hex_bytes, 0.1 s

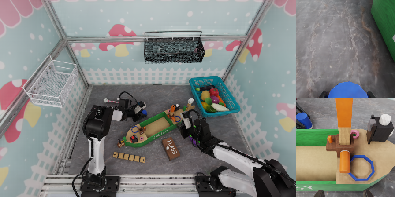R 194 763 419, -42 50 75, 87 0 49, 40. L -32 859 553, 81 50 31, 35 1 -93, 39. Camera 886, 0 78 63, 100 0 0

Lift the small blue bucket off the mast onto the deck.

8008008008047F67FD938800800800800800800FFF
